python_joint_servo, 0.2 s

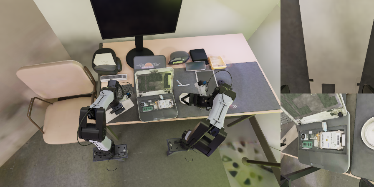R joints -42 73 58 -80 -45 -36, 212 -260 178, 43 56 -70, 3 -79 -61, 92. L joints -11 95 56 -47 0 51, 283 173 37, 7 -2 -100, -88 -47 -6, 92. Camera -113 38 968, 46 -3 -89, -11 -99 -2
right.servo_j([-0.732, 1.266, 1.014, -1.395, -0.789, -0.630])
right.gripper.move(0.092)
left.servo_j([-0.195, 1.660, 0.984, -0.825, 0.004, 0.888])
left.gripper.move(0.092)

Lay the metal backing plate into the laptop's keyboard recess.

left.servo_j([-0.196, 1.712, 0.987, -0.827, 0.001, 0.884])
